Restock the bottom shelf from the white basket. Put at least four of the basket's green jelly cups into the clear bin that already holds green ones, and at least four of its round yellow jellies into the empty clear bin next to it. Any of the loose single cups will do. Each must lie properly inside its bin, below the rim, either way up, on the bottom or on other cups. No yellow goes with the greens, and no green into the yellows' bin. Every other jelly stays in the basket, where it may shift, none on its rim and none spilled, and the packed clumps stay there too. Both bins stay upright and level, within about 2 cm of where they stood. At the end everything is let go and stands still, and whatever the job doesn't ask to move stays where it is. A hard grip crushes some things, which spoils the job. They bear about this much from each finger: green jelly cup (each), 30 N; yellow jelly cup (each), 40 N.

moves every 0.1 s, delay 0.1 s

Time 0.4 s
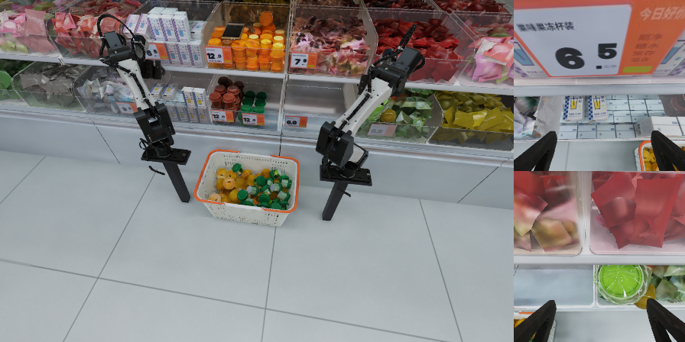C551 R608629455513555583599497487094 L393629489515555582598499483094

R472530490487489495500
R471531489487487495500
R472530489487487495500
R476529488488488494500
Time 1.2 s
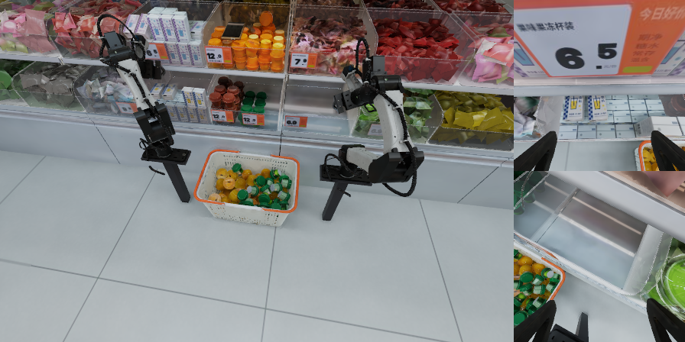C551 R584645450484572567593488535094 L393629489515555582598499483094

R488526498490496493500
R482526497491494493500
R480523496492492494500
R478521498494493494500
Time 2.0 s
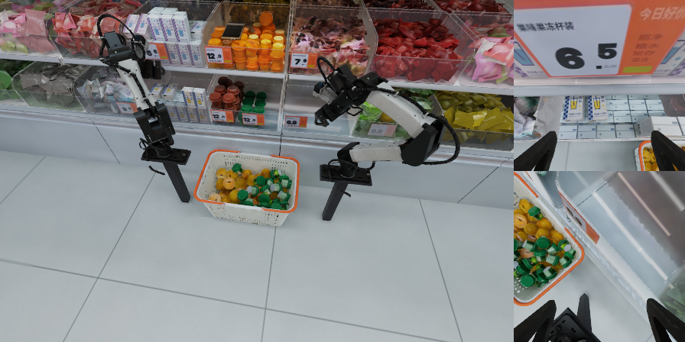C551 R567659446476585547576487564094 L393629489515555582598499483094

R470520496498491496500
R469522496498491496500
R468523496498491496500
R466524495498490495500
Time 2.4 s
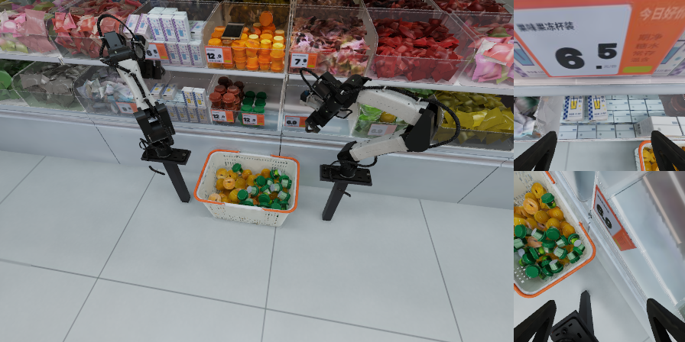C551 R556666443474589538565487575094 L393629489515555582598499483094

R477517498499494497500
R477517497499493497500
R475520495499492497500
R469525490497488496500
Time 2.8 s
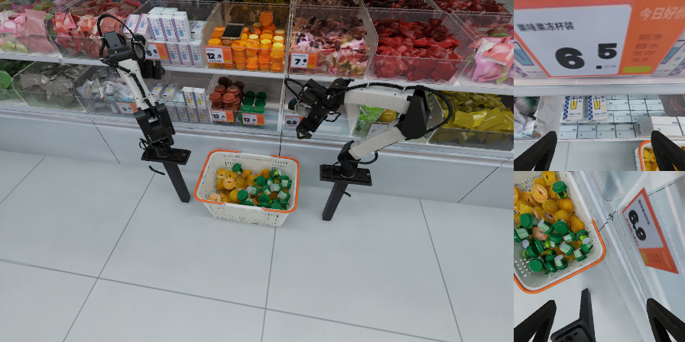C551 R548672441475592531555487582094 L393629489515555582598499483094

R466528489496487496500
R464525489496487498500
R461524489495485499500
R467518490496487500500
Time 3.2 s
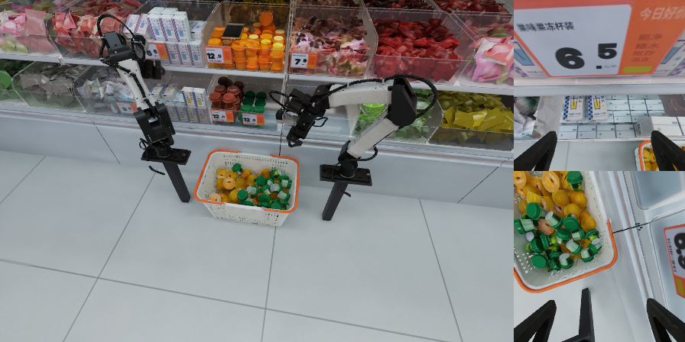C551 R538681439478595524544487589094 L393629489515555582598499483094

R467518490496487499484
R465519490497487499484
R461524490496485497491
R466517492497487499500
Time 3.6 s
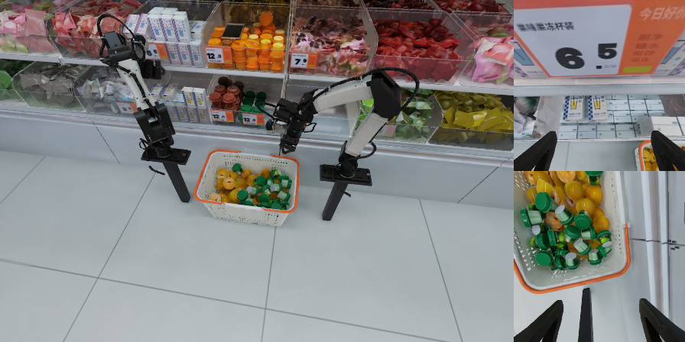C551 R532689436481597518534490594079 L393629489515555582598499483094

R466517493497487500500
R465519492497487499500
R462526490496485497500
R469522490497487498500
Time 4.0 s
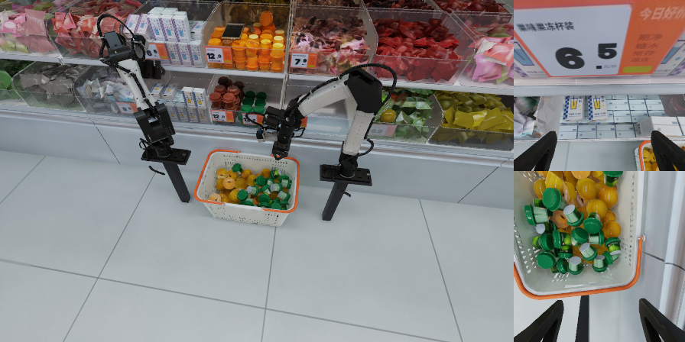C551 R523697434484598512523491597078 L393629489515555582598499483094

R471522490497487498500
R470524490497487498500
R466530489496486496500
R474524489496488497500
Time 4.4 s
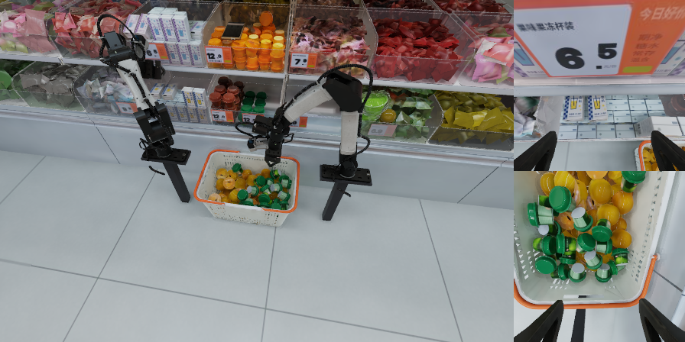C551 R514708432488599507509494599078 L393629489515555582598499483094

R476524489496488497500
R475526489496487497500
R470533488496486496500
R479526488496488496500
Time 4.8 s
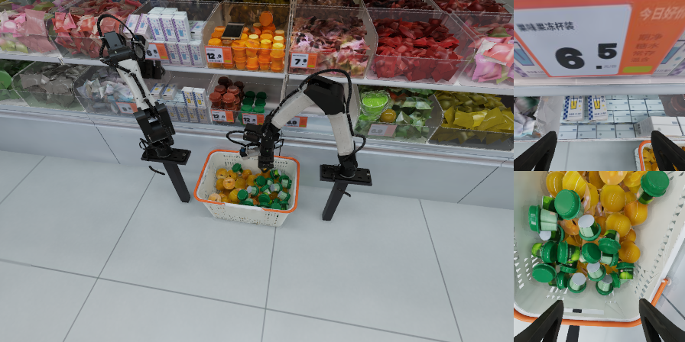C551 R506717431492600504499496600078 L393629489515555582598499483094

R482526488496488495500
R481526488496488495500
R480529488495488495500
R489530486495489493500
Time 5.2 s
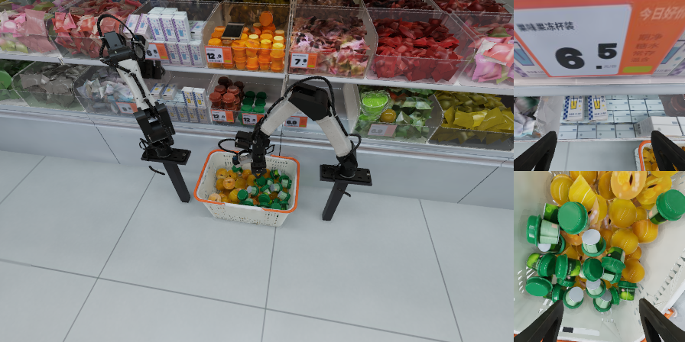C551 R499724430493600502490497599078 L393629489515555582598499483094

R495526486495490492500
R497521487495492492500
R501515488496493493500
R505513488496495492500
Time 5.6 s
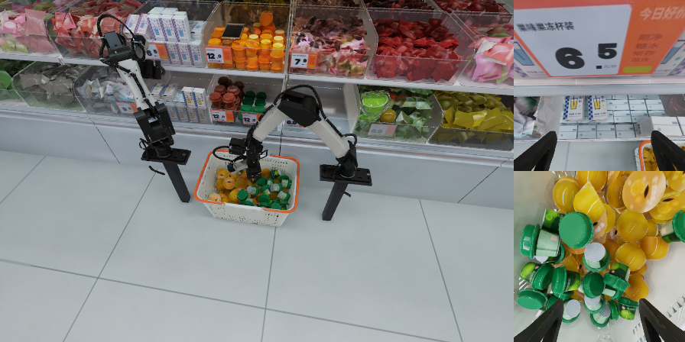C551 R493733428496600500482499598078 L393629489515555582598499483094

R507513489496495492500
R506513490496496492500
R507507494498497494500
R507501498500499496500
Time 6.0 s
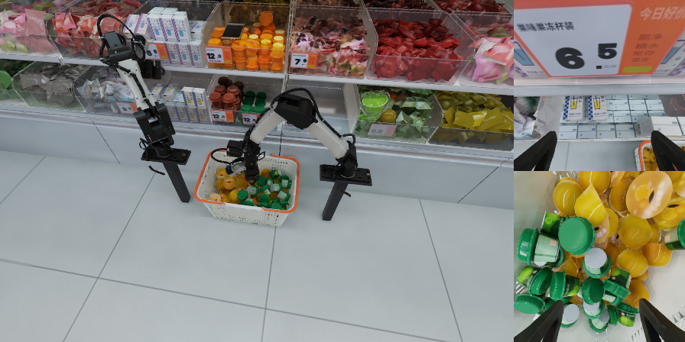C551 R491735428497600499479500598078 L393629489515555582598499483094

R507499498500499496500
R508499497500499496500
R508500497500499496500
R508500497500499496500
R508500497500499496500
R508499497500499496500
R508499497500499496500
R507499497500499496500
R507500497499499496500
R507499497499499496500
R507499497499499496500
R507500497500499496500
R507500497500499496500
R507499498500499496500
R507499497500499496500
R507499497500499496500
R507499497499499496500
R507499497499499496500
R507499497499499496500
R507499497500499496500
R506499497500499496500
R505499498500499497500
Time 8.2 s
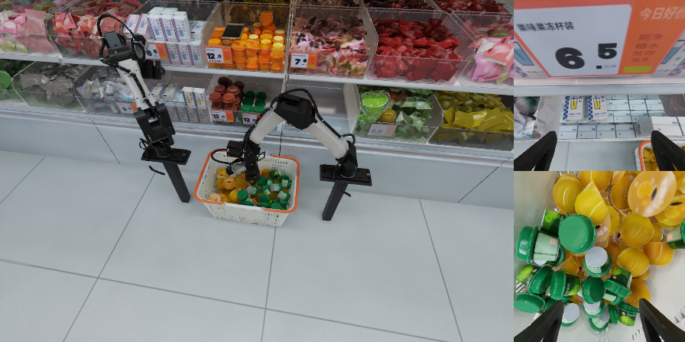C551 R492735428498600499479501598078 L392629489515555582598499483094

R504499498
R503499498
R503499498
R503511497500498497494
R502522496501496496494
R500536497502496497500
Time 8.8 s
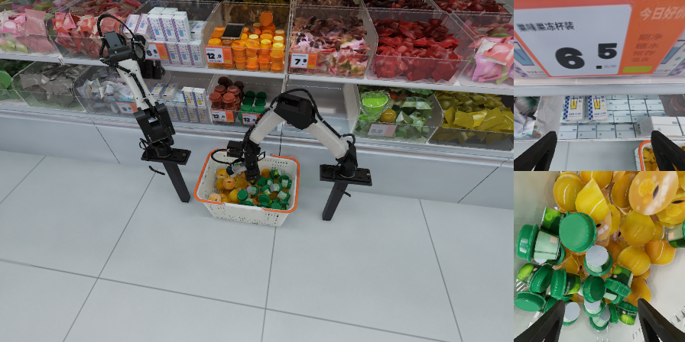C551 R492736428499600499479501598074 L392629489515555582598499483094

R498547498502496498500
R498538500502497500500
R496537502502498501500
R494534503502499502500
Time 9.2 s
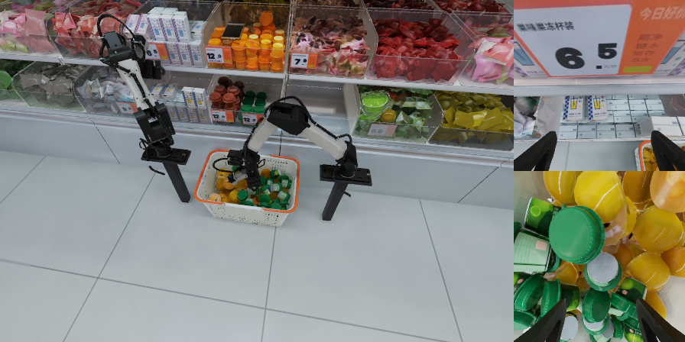C551 R494748426503600498477502597073 L392629489515555582598499483094

R494536503502499502500
R498531502
R500526502
R499521502502499500500
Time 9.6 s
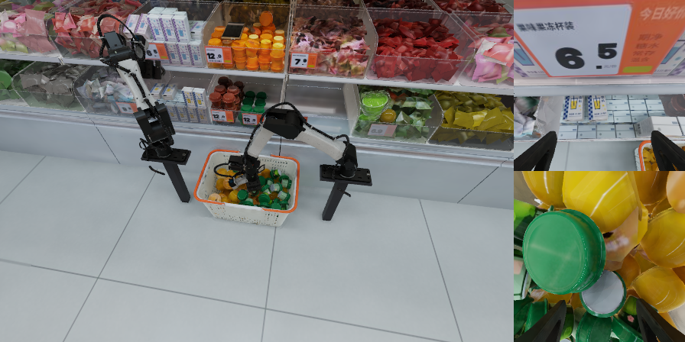C551 R494757426502600498477502597073 L392629489515555582598499483094

R499520502
R502519502
R504518501501499498500
R504517501
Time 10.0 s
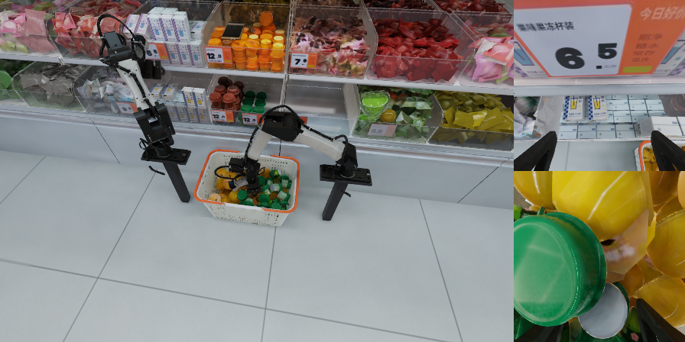C551 R493761426501600499477502597073 L392629489515555582598499483094

R503515501
R503508501501500499500
R503503501500501499500
R502502502
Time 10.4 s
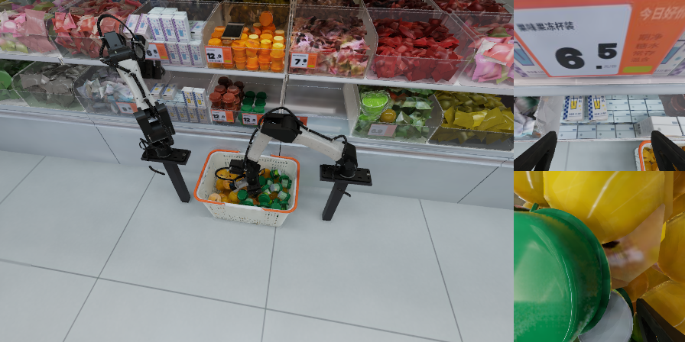C551 R494763426502600499477502597073 L392629489515555582598499483094

R502502502
R502502501
R502502501
R503502502
R502502502
R502502502
R502502501
R502502501
R502502502
R502502502
R502502502
R502502501
R502502501
R502502501
R502502501
R502502501
R502502501
R502502501
R502502500
R502502500
R502502500
R502502500
R502502500
R502502500
R502502500500500499495
R501502500500500499495
R501501500500500500494
R501500500500500500494
R502500499500500499494
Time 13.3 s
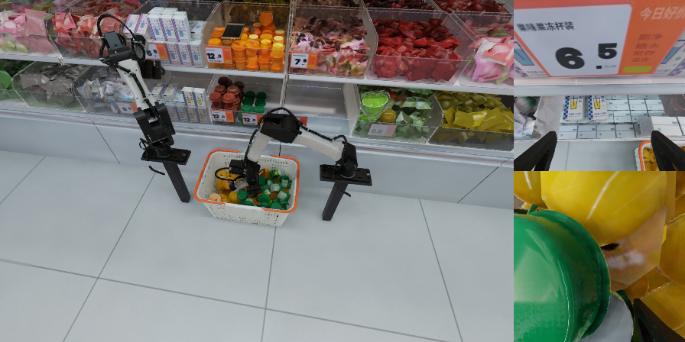C551 R494763426502600499477502597067 L392629489515555582598499483094

R502500499500500499494
R502500500500500500494
R502500500500500500494
R502500500500500499494
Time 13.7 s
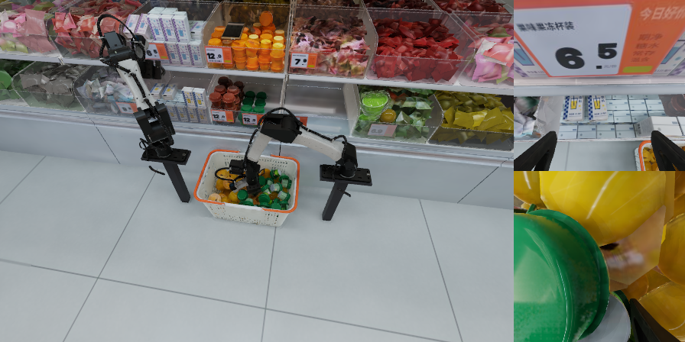C551 R494763426502600499477502597059 L392629489515555582598499483094

R502500499500500499495
R502500499500500500495
R505488499501501498507
R507476499502501497500
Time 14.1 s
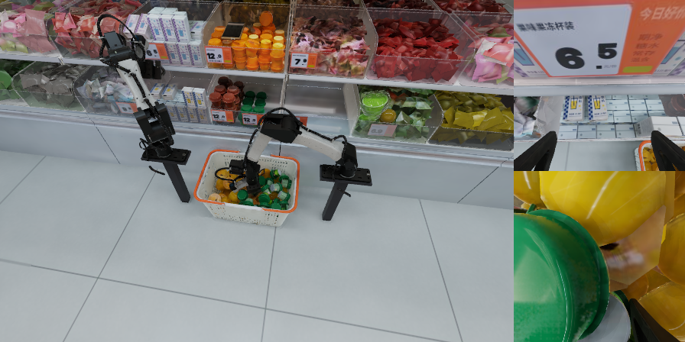C551 R494763426502600499477502597058 L392629489515555582598499483094

R509466500503502497500
R510455502505502496500
R509443504507503497500
R509436505508504498500
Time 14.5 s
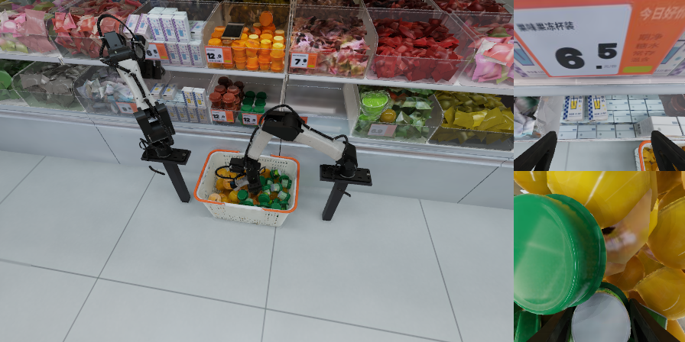C551 R495758427504600501478500598058 L392629489515555582598499483094

R512427509510506499500
R514421512511507500500
R517417516512509500500
R519417519513510501500
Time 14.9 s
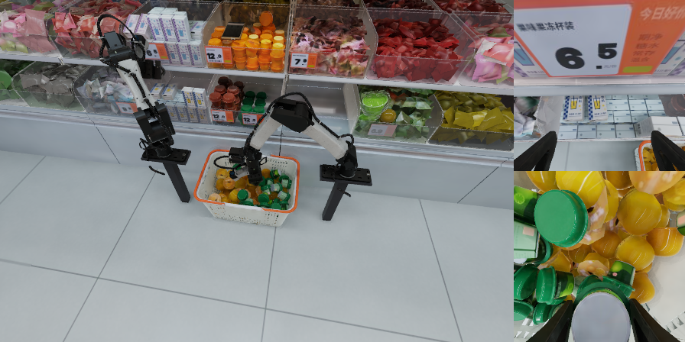C551 R497739430504600508483492598058 L392629489515555582598499483094

R523418522514510500500
R527421523515511500500
R525420525515511501500
R523419527516512503500
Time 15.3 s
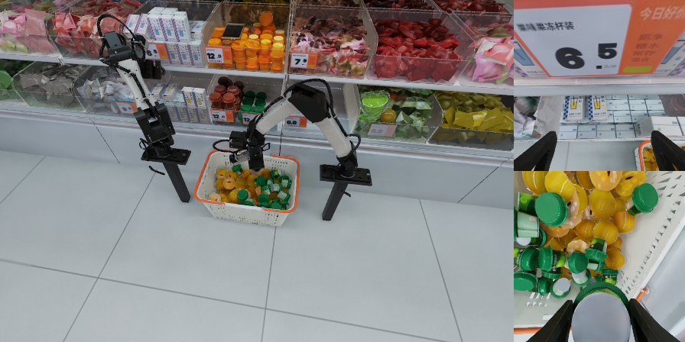C551 R498718434502598518489482598058 L392629489515555582598499483094

R525417528517512503500
R525415529517512503500
R519434522514509503500
R518433523514510504500
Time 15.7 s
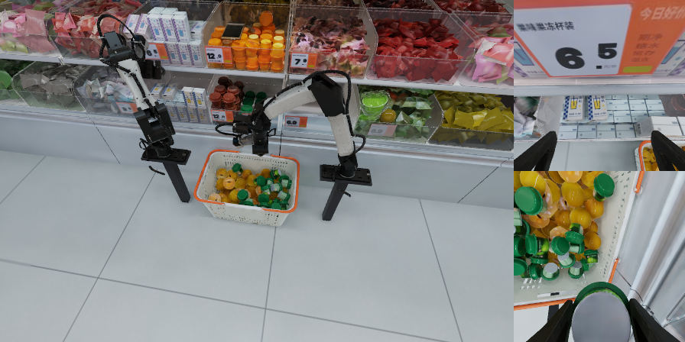C551 R504695440502595532499468595058 L392629489515555582598499483094

R520431524515510503500
R519424527516511504500
R517419528517512505500
R514432526515511503500
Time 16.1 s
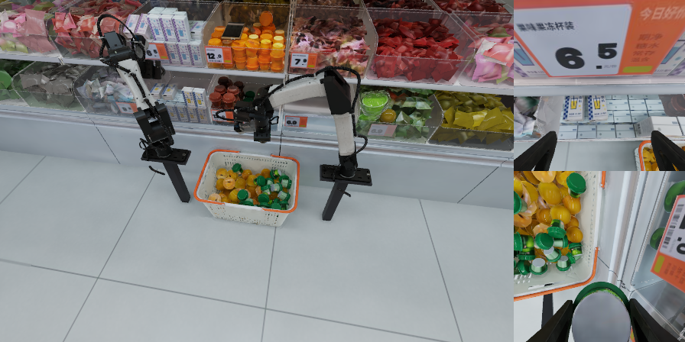C551 R506679446504591542507458591058 L392629489515555582598499483094

R512448523513510500500
R510466518510507499500
R507478514508506498500
R504488511506505498500
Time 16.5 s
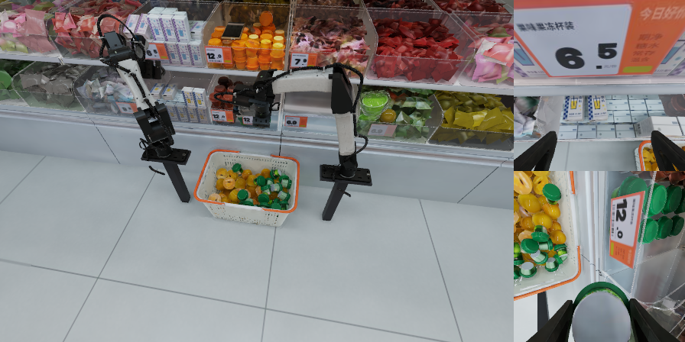C551 R506665451504587549514451586058 L392629489515555582598499483094

R502490508504503501500
R500489505504502504500
R500487504504502505500
R501487505504502505500
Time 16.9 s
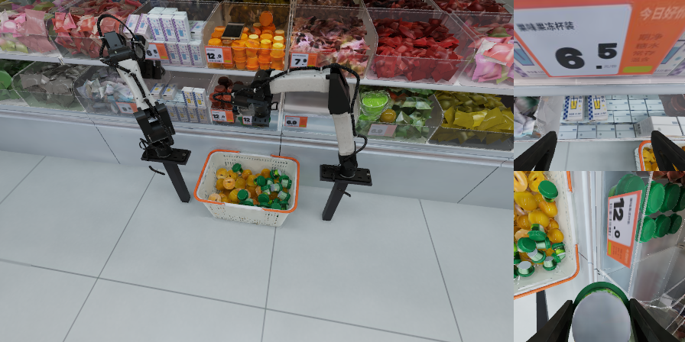C551 R506665451506586550514449585058 L392629489515555582598499483094

R501487505504502505500
R501487505504502505500
R501488505504502505500
R501487505504502505500
R501488505504502505500
R501488504503502505500
R501488505503502505500
R501488505504501505500
R501488504504501505500
R501488504503501505500
R502488504503501504500
R502488504503501504500
R502488504503501504500
R501488504503501504500
R501488505504501505500
R501488504503501504500
R501488504503501504500
R502490504503501503500
R501490504503501504500
R501490504503501504500
R502490504503501503500
R502490504503501503500
R502490504503501503500
R502490504503501503500
R504485513508501502500
R506480522513501501500
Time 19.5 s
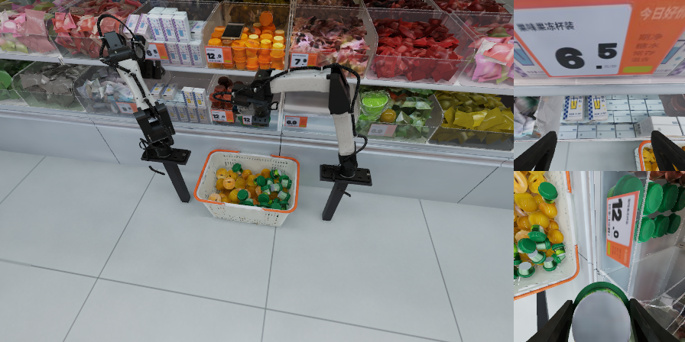C551 R506664452506586551515449585058 L392629489515555582598499483094

R509472534519501501500
R511465542523501500500
R512464547526501499500
R512467549526500498500
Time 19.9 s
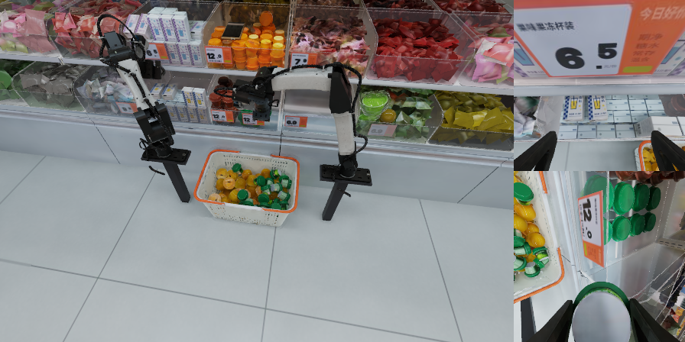C551 R508659460507578562516438576058 L392629489515555582598499483094

R510474542523500497500
R509479543523500497500
R508481546523501497500
R506483536519500498500
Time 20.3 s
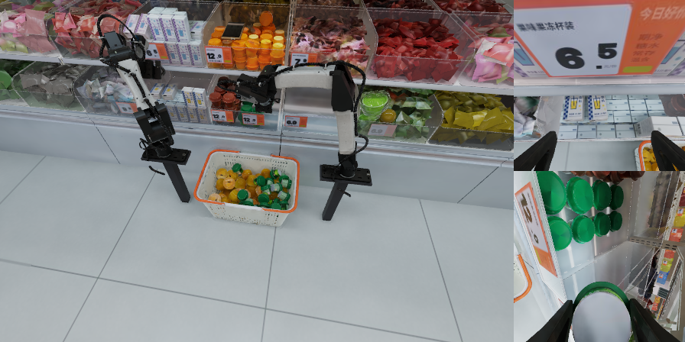C551 R511656473511565576514424563058 L392629489515555582598499483094

R505489537519502498500
R504495538519502496500
R503496530516502497500
R504502533515503496500
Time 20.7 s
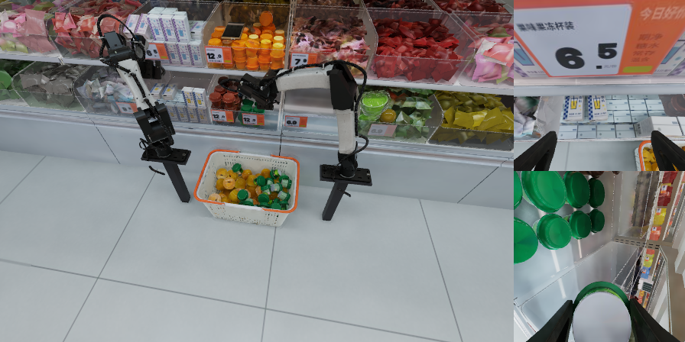C551 R513657483515553583510415552058 L392629489515555582598499483094

R502509534514504494500
R502512529511503493500
R504513532512505493500
R506511533514506494500
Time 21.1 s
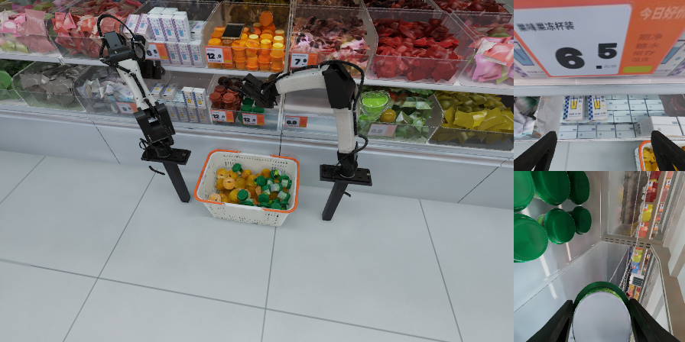C551 R515659492519544588508410543058 L392629489515555582598499483094

R508512537515508494500
R510516538515509494500
R513522537511509493500
R514526534507508493500
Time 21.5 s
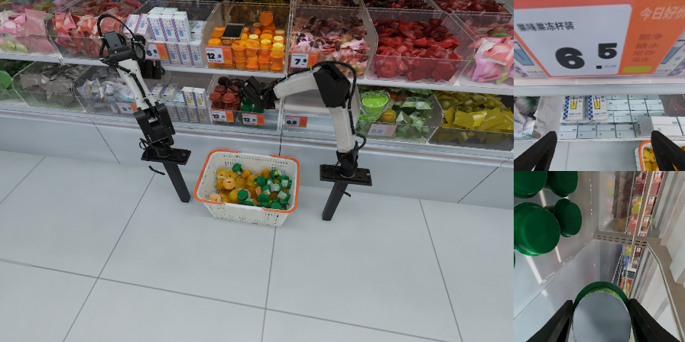C551 R518664503527534590505406534058 L392629489515555582598499483094

R511519524505505495500
R506519522500501498500
R500519523495497501500
R500523523491495502500
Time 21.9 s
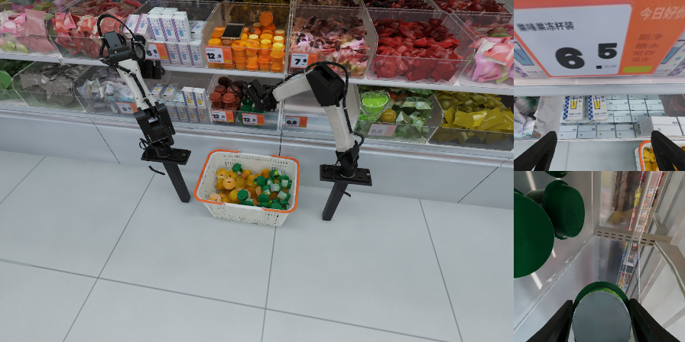C551 R522671510533531589501405532058 L392629489515555582598499483094

R500526523488494502500
R498523520489493503500
R495519516490493503500
R495516511492494502500
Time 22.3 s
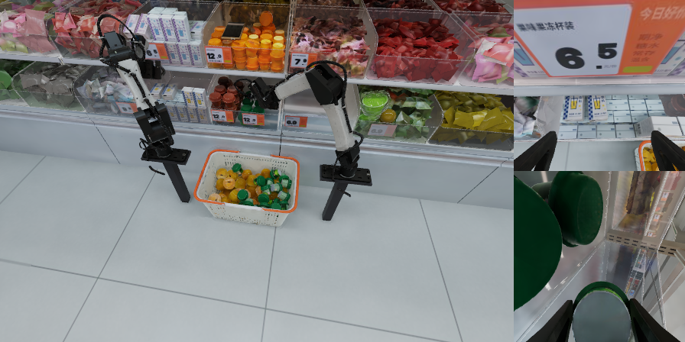C551 R524677516530539587502409541058 L392629489515555582598499483094

R495516511493495502500
R495515510494495502500
R496514511495496502500
R496512510496496502500
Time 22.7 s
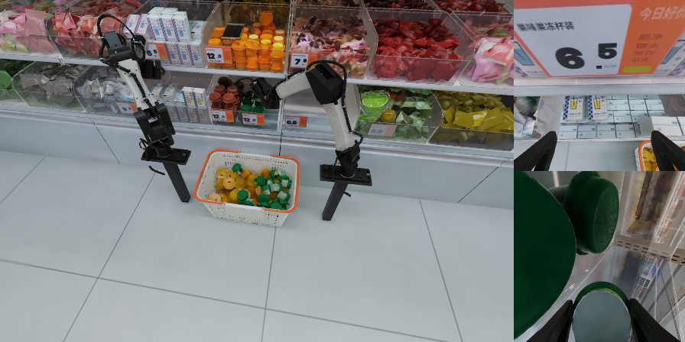C551 R524680518526546585502412547058 L392629489515555582598499483094

R497511511497497502500
R498510512497498502500
R498508511
R497505508500499502514
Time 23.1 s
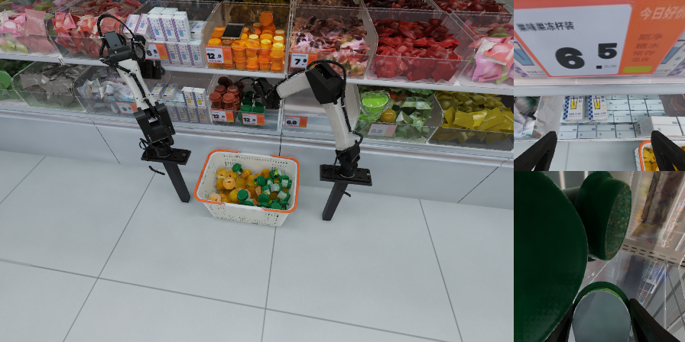C551 R524683519524550583503414551058 L392629489515555582598499483094

R497503504502500501509
R497503504
R497503504
R497503504
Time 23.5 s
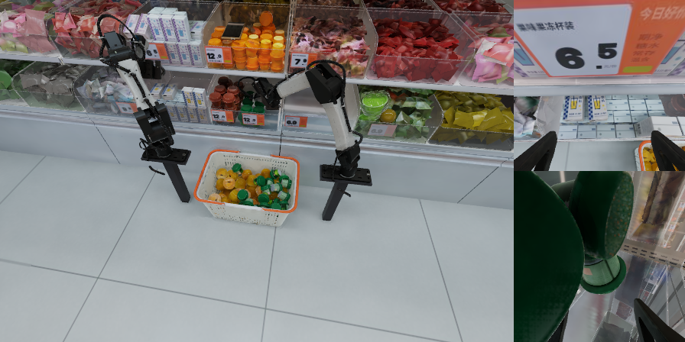C551 R525683520523551583503414551068 L392629489515555582598499483094

R497503504
R497503504
R497503503
R498503502
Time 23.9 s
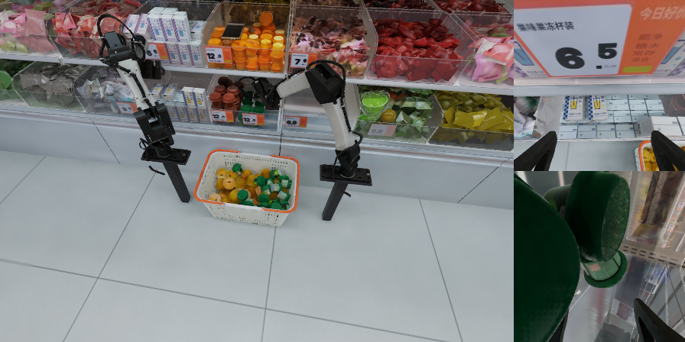C551 R524683520523550584504414550068 L392629489515555582598499483094

hold
hold
hold
R503489497504503497500
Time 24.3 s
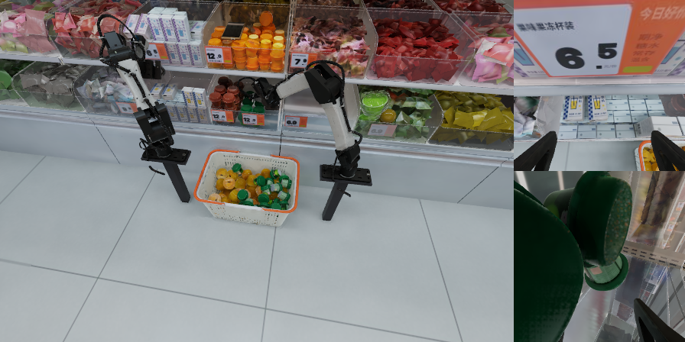C551 R524684521523550584504413550068 L392629489515555582598499483094

R506477493507505494500
R506468488510507495500
R504461483512507497500
R499459480513506500500
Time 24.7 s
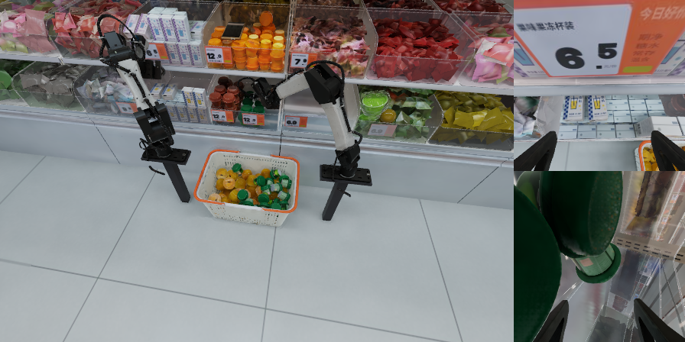C551 R526681520530543585502411545068 L392629489515555582598499483094

R498458479514506502500
R498459477514505503500
R498462475514505504500
R497467470510503503500
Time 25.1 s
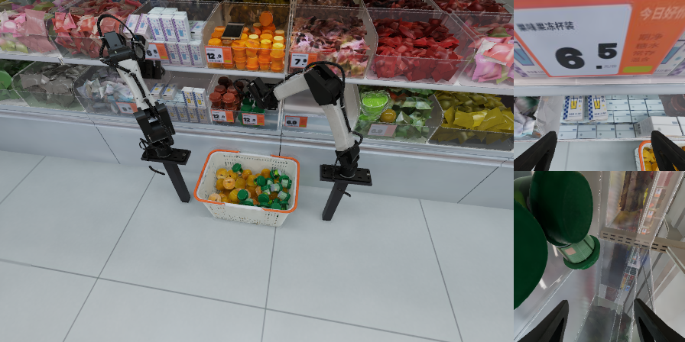C551 R524674516534533588500406535068 L392629489515555582598499483094

R495469466506500503500
R491467462500496507500
R489467460494492509500
R492472467493493509500
